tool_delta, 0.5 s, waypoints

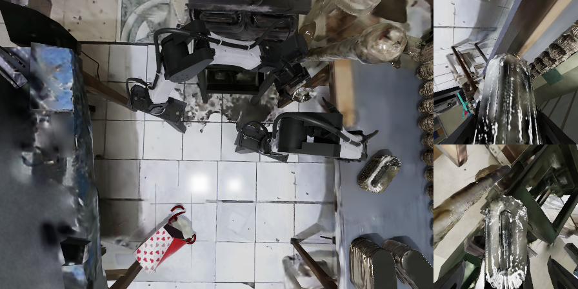R 361 746 178, -12 49 86, -67 61 -44, 91. L 321 741 235, 73 54 -43, 69 -58 44, 67. Camera 860, 3 100 6, 100 -3 0

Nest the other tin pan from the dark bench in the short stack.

R498502560507498504501 L500500500500500500460
